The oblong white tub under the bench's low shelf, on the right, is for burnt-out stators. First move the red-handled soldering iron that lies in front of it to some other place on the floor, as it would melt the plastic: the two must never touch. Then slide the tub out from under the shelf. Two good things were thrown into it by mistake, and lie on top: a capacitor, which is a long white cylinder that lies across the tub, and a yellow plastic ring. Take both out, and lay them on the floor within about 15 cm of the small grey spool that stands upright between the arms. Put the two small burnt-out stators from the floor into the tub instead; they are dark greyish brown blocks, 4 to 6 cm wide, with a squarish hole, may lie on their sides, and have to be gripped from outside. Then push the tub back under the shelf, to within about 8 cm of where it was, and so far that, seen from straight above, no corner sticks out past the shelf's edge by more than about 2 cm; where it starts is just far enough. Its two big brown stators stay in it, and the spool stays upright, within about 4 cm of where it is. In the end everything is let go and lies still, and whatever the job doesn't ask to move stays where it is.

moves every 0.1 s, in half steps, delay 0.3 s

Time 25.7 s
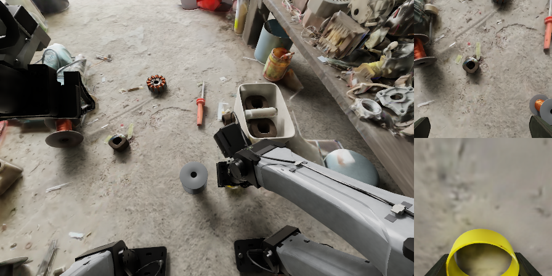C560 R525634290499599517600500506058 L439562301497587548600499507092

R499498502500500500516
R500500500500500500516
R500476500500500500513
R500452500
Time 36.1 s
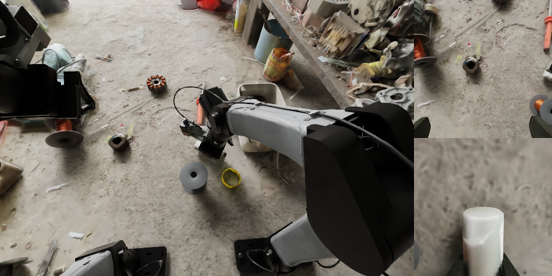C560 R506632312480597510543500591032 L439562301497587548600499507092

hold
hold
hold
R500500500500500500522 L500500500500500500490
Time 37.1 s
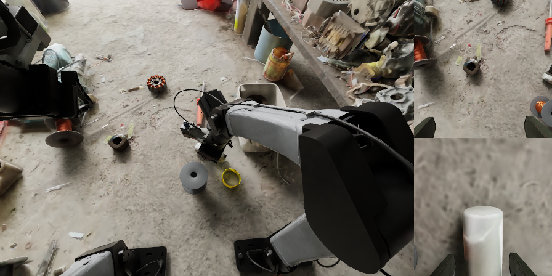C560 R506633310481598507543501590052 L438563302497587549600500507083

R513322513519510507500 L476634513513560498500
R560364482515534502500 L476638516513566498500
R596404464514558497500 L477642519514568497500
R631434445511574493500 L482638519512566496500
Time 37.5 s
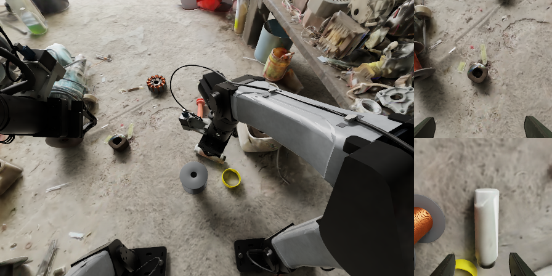C560 R508616308483599504544504590052 L429582305504585553600500494083

R644456430506580490500 L485626517514562497500
R646466427503582488500 L495588513515550498500
R645466426503582488500 L500560507514538497500
R643468425504580486500 L507526504513524498500
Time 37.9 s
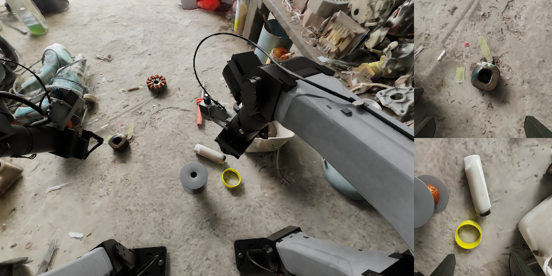C560 R522601301487598513566498576052 L422606309519583553594499467083

R641468423504578486500 L509510501509516496500
R632470427504572486500 L510504499507510497500
R622474428503564488500 L508504498505506496500
R589480444502546489500 L508506498503504495500
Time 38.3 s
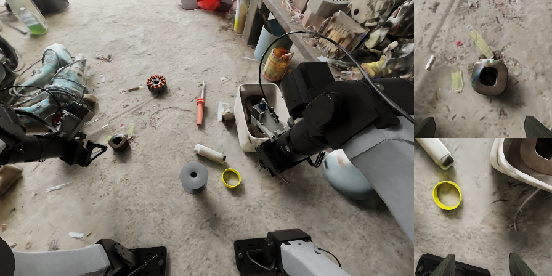C560 R546595288500599516592494540052 L420616311528581552587501451083

R561484457501526491500 L507506497501502494500
R531490475499510495500 L507506497
R515490483 L504504498
R505492487 L503502499
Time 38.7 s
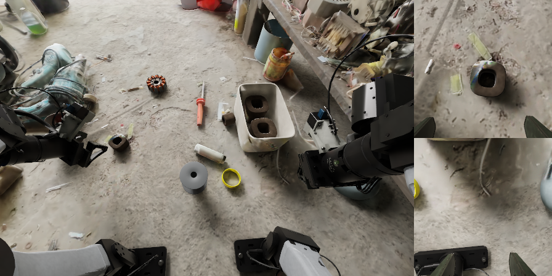C560 R564592279511598515599489503052 L420615311530580553586502449083

R504490489
R503490490
R505490491
R504490493
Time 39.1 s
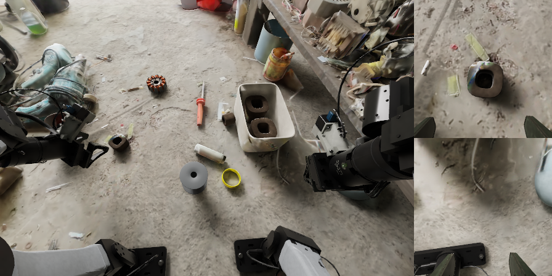C560 R567592277512598514599488500052 L421616310531579553586500449083

R504490498
R502492501
R501494503
R501496503
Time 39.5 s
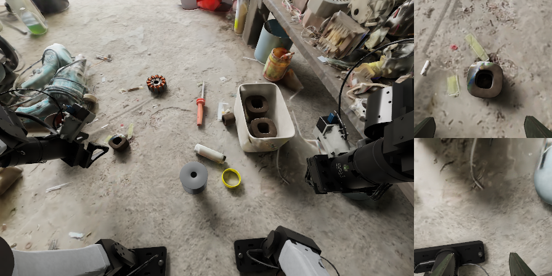C560 R567592276513598514599487501052 L421616310531579553586500449083

R501496503
hold
hold
hold
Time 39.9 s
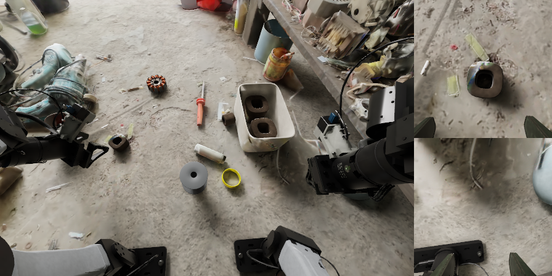C560 R567591276513598514599487501052 L421616310531579553586500449083

hold
L507518511500504500500
L514536523500506500500
L526556534498510499500
L537566539497512498500
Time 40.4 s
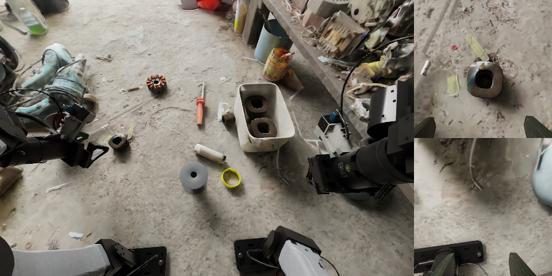C560 R567591276513598515599487501052 L421616311531579553586501449083

L537562536497508498500
L532554528495502497500
L524542522
L522536518
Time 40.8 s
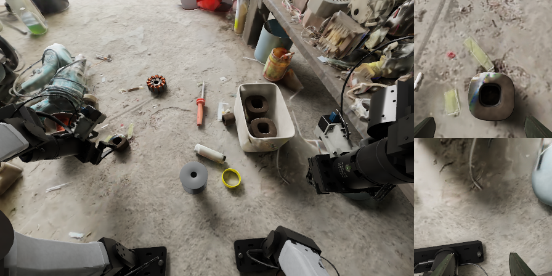C560 R567591276513598515599487501052 L424626318534578553582503443083

L515524509
L512514503
L506506501
L506504501
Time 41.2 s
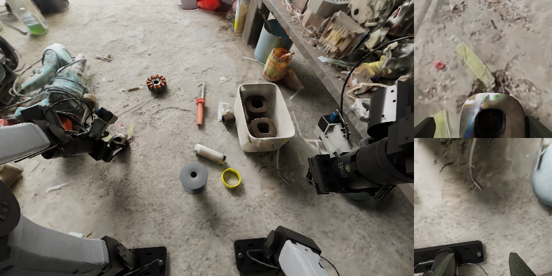C560 R567591276513598515599487501052 L427632321534578552582502443083

L506504501
L506504501
L504504500
hold
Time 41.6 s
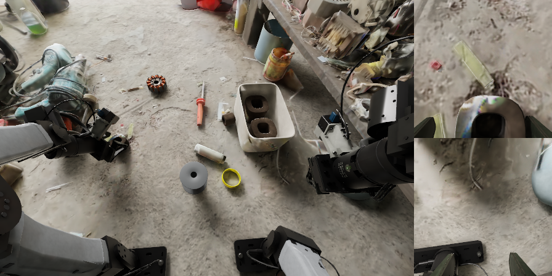C560 R567591276513598515599487501052 L427632321534578552583501444083

hold
hold
hold
hold
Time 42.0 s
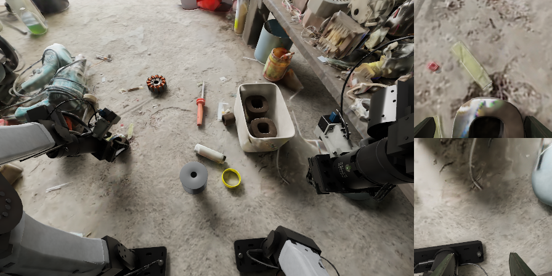C560 R567591276513598515599487501052 L428633321534579551583500444083

L500500500500502500460
L500498500500502500460
L499498502502502501460
L496496502502500501460
L496496502502500501460
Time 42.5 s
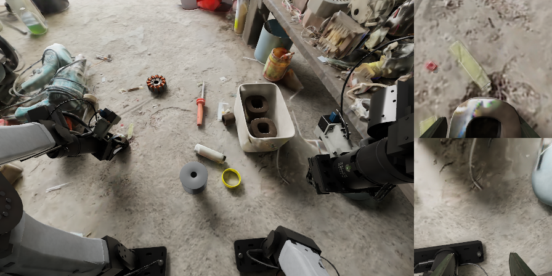C560 R567591276513598515599487501052 L428633321535579551583500444058

L495498501502500501460
L495496501
L496496502
L495496501
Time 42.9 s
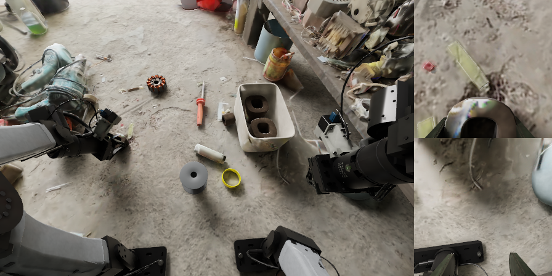C560 R567591276513598515599487501052 L428633321535579551583499444054

L496498502
L496496502
L498496503
L498496503
L498498503
L498498503
L498498503
L498498503
L503454518511502502490
L507412532521504501490
L516362540525504501490
L527312549531506502490
L562294572537506504490
L593304579538506502490
L634342573531504495490
L653374563521500489490
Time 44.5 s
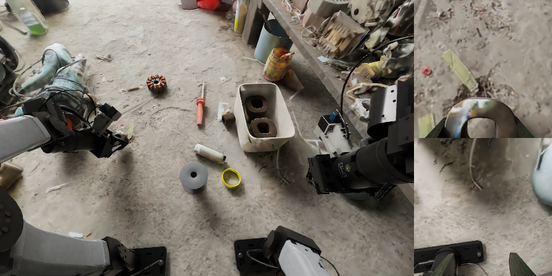C560 R567591276513598515599487501052 L432624321536580549582499442054

L656382563519494488490
L652374565521490489490
L649362570524488487490
L648356572525488485490
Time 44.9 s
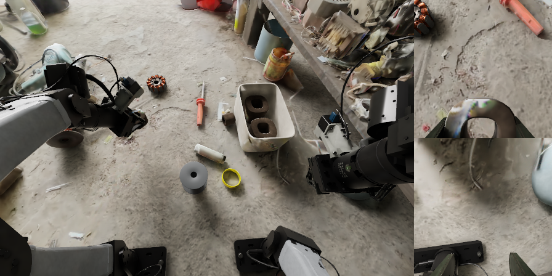C560 R567591276513598515599487501052 L454610331538577552577505436054

L648362572522488483490
L650376569516488484490
L649388563514488485490
L646390559514486485490
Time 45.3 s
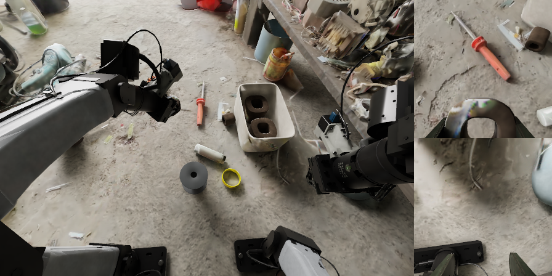C560 R567591276513598515599487501052 L481600338541574554576505435054

L648390556516486484490
L649388554516488484490
L653396547515488483490
L654402543516488481490
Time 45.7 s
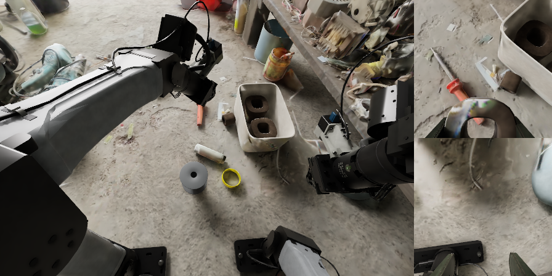C560 R567591276513598515599487501052 L507593346543573553576503435054

L645410538516488481490
L636416534516490481490
L599428533517488482490
L568440534519488483490
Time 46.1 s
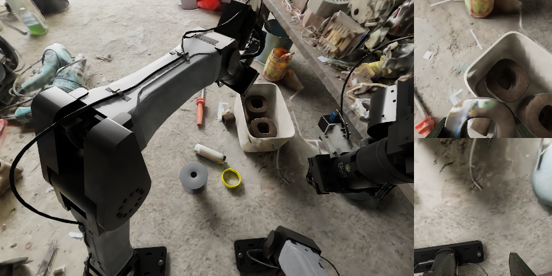C560 R567591276513598515599487501052 L534590351544573552576501434054

L534452529518488485490
L521460531518490485490
L511464532518490485490
L506482525514492488490
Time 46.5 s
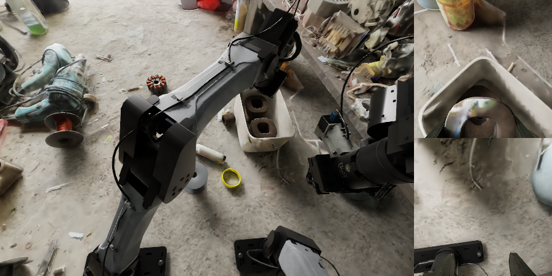C560 R567591276513598515599487501052 L553596353545573551575500434054

L501502517509492493490
L501510514505492496490
L497506510504492498490
L494498506501494498490
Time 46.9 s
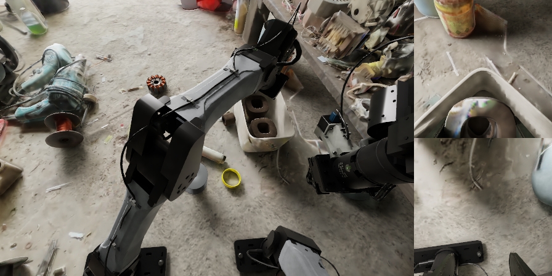C560 R567591276513598515599487501052 L556599357547569555576500435054

L484518495494494506490
L479540485487494511490
L483524490490494508490
L490496501499494502490
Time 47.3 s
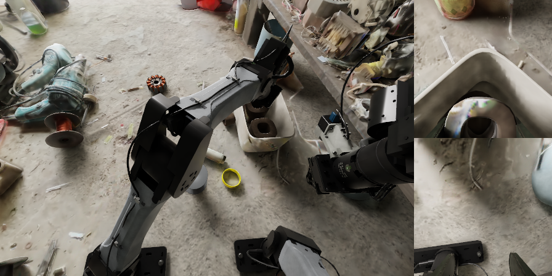C560 R567591276513598515599487501052 L554610355543575551576500435054

L493492503500494500490
L492492502500494500490
L492492502500494500490
L492492502500494500490
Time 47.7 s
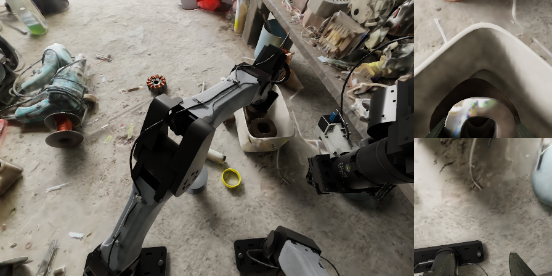C560 R567591276513598515599487501052 L553614354541578548576500435054

L493492503500494500490
L493492503
L493492503
L495492501
L495492501
L495492501
L496492502
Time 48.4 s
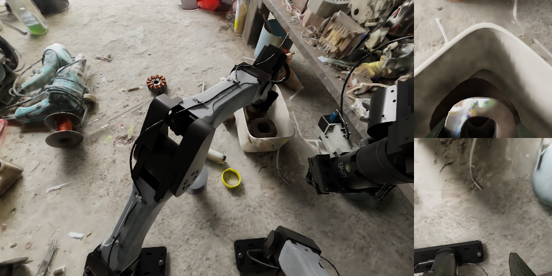C560 R567591276513598515599487501052 L553614354540578548577499437054

L496492502
L496492502
L498490503
L496492502
L498490503
L498492503
L499492502
L498492503
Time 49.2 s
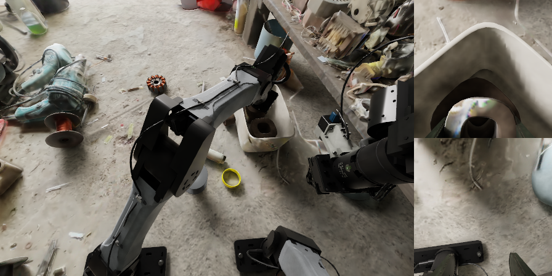C560 R567591276513598515599487501052 L553614354540578548578499437054

L499492502
L499494502
L499494502
L501494503
L499498502500500500515
L499500502500500500515
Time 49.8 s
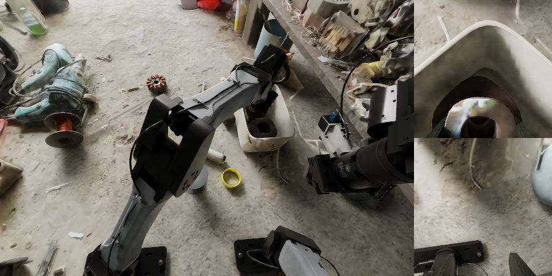C560 R567591276513598515599487501052 L552614354539578548578499437054

L497476498500500500513
L498456492
L494422483
L491394480504502493500
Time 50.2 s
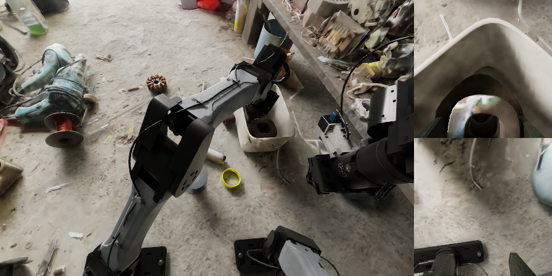C560 R567591276513598515599487501052 L551614354538579548579500438067

L452398483511516486500
L416418485517528480500
L376472473513542482500
L365516464508552486500
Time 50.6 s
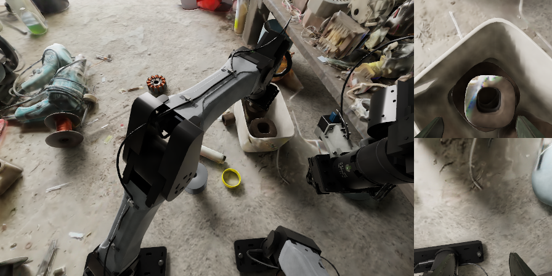C560 R567591276513598515599487501052 L546603351536580548579501439068

L394578439506566485500
L425614423509574482500
L472642406507574481500
L503650402507570481500
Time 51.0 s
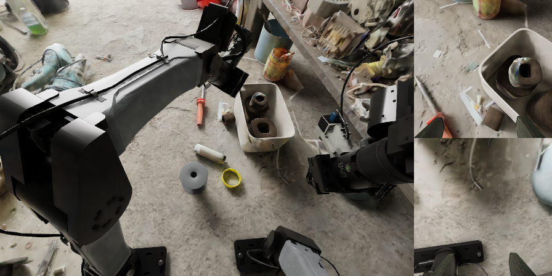C560 R567591276513598515599487501052 L520591352548569555574502433068

L522620413503558483500
L528590426499548486500
L525562450497534489500
L523554462493524491500
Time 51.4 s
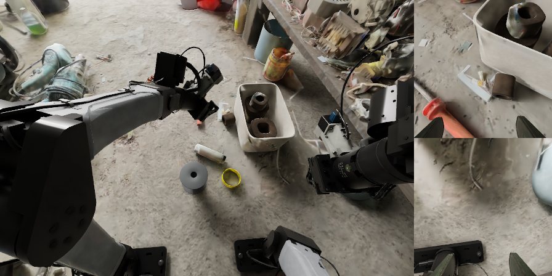C560 R567591276513598515599487501052 L508609343565561546555504417068

L519552467490518494500
L517550471487516495500
L517552471487514495500
L516552473487514495500
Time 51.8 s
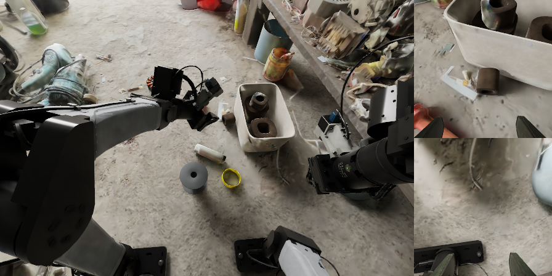C560 R567591276513598515599487501052 L510612339572557541545507411068

L514546476488510497500
L510526483492508498500
L510506492
L505500496
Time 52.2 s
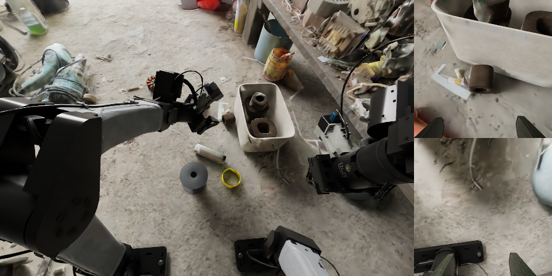C560 R567591276513598515599487501052 L511616337574557536542503409068

L503502499
hold
hold
hold
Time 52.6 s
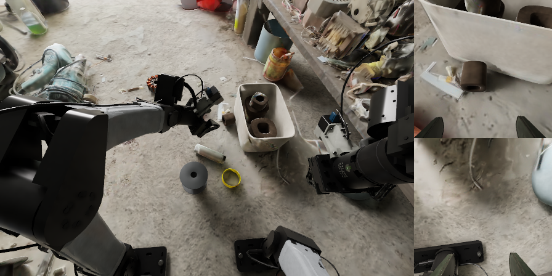C560 R567591276513598515599487501052 L511618336576557533540501408068

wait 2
L510510522500500504500
L519518542498502508500
L543530553500502507500
L562530556507502504500
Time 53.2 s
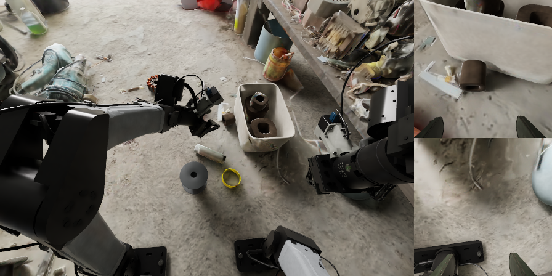C560 R567591276513598515599487501052 L511619336575557532539500408068

L564528545506500501500
L556524538
L544512536503496499500
L538506534505494499500
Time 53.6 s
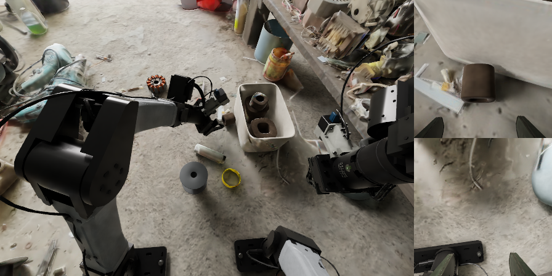C560 R567591276513598515599487501052 L518627341575560529537499407068

L525494529505494499500
L514488523503494499500
L508482521503496499500
L508482521
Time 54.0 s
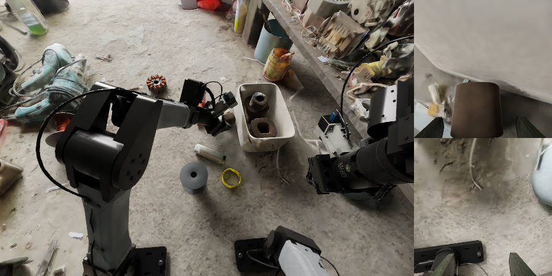C560 R567591276513598515599487501052 L525633344574560529536500407068

L507486516
L505488515
L506490510
L505492508
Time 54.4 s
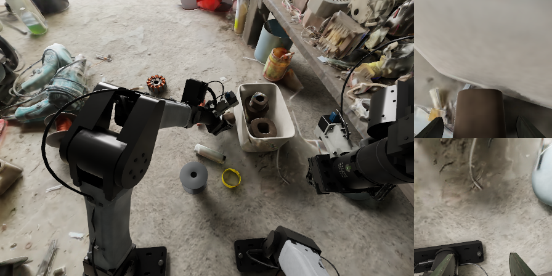C560 R567591276513598515599487501052 L525632345574560529537500407068

L503498502
hold
hold
hold
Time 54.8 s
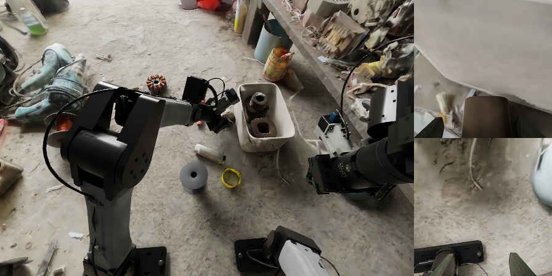C560 R567591276513598515599487501052 L526631347574560531538501407068

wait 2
L500500500500500500460
L500500500500500500460
L499500502502500501460
L495500504502498501460
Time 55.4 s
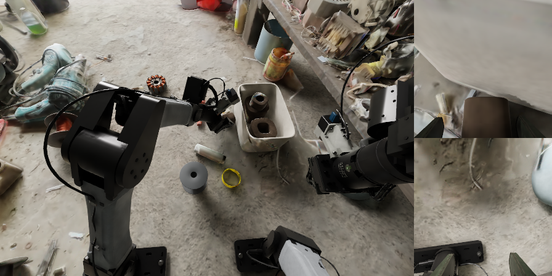C560 R567591276513598515599487501052 L526631347574560530538500407057

L495500504502498501460
L495500504502498501460
L497500505
L496500502
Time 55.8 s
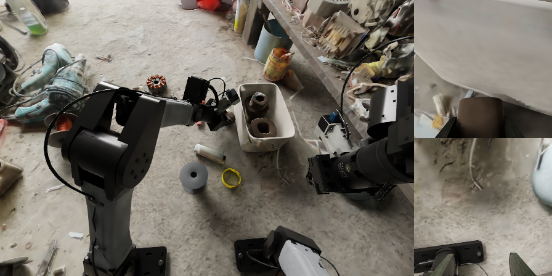C560 R567591276513598515599487501052 L527631346575560530537500407042

L496500502
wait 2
L500444507511502493490
L502390515523504486490
L493342508526506483490
L482294503529508482490
L483260490529512482490
L491244483531516483490
L522238471528522489490
L545234459527526493490
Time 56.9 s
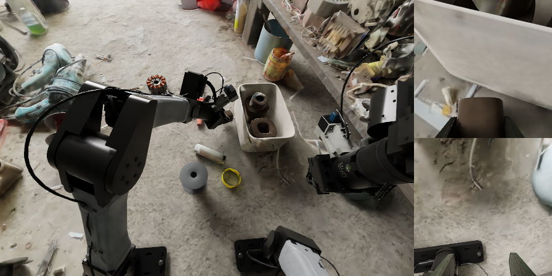C560 R567591276513598515599487501052 L522625346572562531540500408042

L593270453529526494490
L642306442529528494490
L663356434520526493490
L659396436510522494490
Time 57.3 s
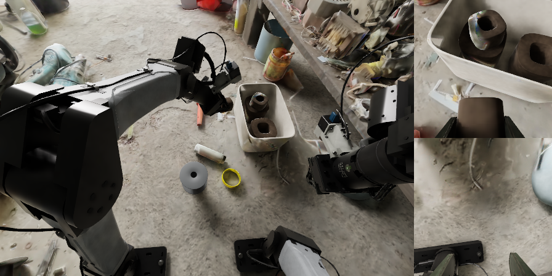C560 R567591276513598515599487501052 L521603342568568527537499407042

L617446465507512492490
L578482482502504492490
L543496498503500490490
L530492508505500487490
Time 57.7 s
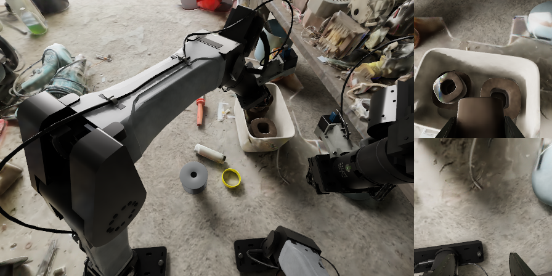C560 R567591276513598515599487501052 L546588331569569522523507403042

L525496501505502487490
L523510493501506487490
L519520488497506489490
L519520483496508491490
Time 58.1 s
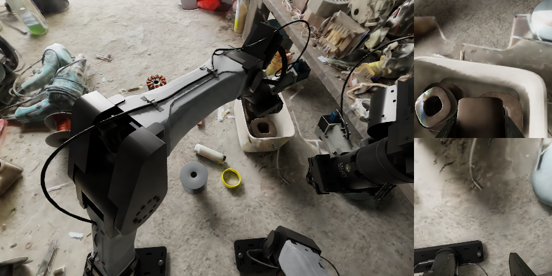C560 R567591276513598515599487501052 L553595333567570524525509404042

L514510480495506492490
L511498478494506494490
L502508473488506500490
L493528468484504507490
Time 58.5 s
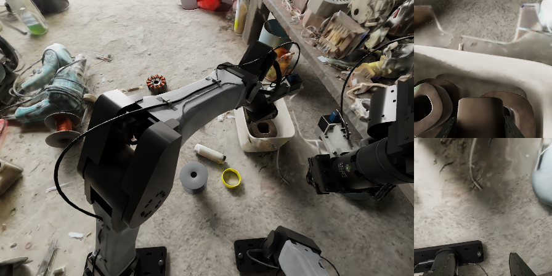C560 R567591276513598515599487501052 L553607334565572523526507404042

L499516471487504502490
L503504476491504499490
L503504476491504499490
L503504476491506499490
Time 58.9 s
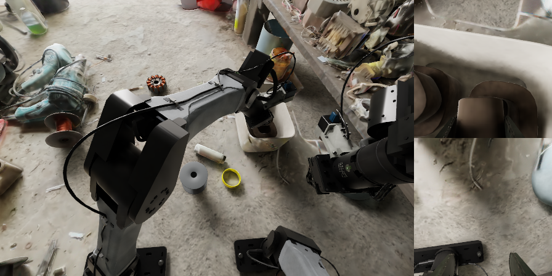C560 R567591276513598515599487501052 L552611332562576521527505404042

L503504476491506499490
L504504477492506498490
L503504479492504498490
L503504479492504498490
L503504479492504498490
L505502480494504499490
L504502481494504499490
R500500500500500500484 L502502492497502498515
R500500500500500500484 L501500503500500500515
R500500500500500500492 L493480500500500500513
L488450512507498500500
L478414510508498498500
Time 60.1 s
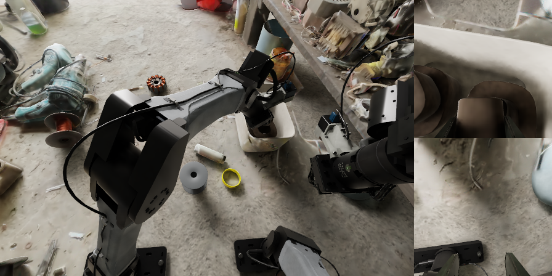C560 R567591276513598515599487501037 L552612330562577518526501403055

L470376512512498496500
R488504516501498498500 L434372517515482495500
R476506532504498498500 L404380520520466493500
R454508566509498493500 L360414519515448498500
